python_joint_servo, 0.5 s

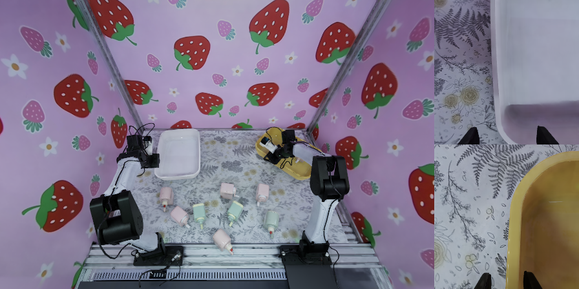R joints 1 118 83 -30 -24 -41, 477 -228 60, 38 42 -83, 74 -68 0, 27. L joints 13 89 68 -37 6 10, 386 381 157, 53 1 -85, 3 -100 0, 48. Camera -115 57 889, 64 0 -77, 0 -100 -1
right.servo_j([0.021, 2.068, 1.454, -0.520, -0.417, -0.712])
right.gripper.move(0.027)
left.servo_j([0.227, 1.549, 1.189, -0.647, 0.102, 0.182])
left.gripper.move(0.048)

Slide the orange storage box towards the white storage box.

right.servo_j([0.022, 2.084, 1.461, -0.512, -0.405, -0.696])
right.gripper.move(0.015)
left.servo_j([0.170, 1.353, 1.049, -0.815, 0.049, 0.115])
left.gripper.move(0.053)
